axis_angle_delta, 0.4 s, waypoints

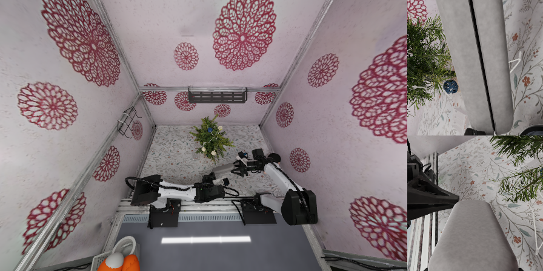R 186 -141 171, 5 93 -37, 91 -20 -37, 56. L 161 -7 138, 86 -28 -43, -50 -27 -82, 0. Camera -132 61 892, 64 -1 -77, -1 -100 1

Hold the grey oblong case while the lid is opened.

right position: 0.0 -0.6 -0.9; rotation: -0.64 0.68 -0.36 3.5; gripper: 4.6
left position: 0.9 -0.6 2.0; rotation: -0.64 -0.69 0.34 9.7
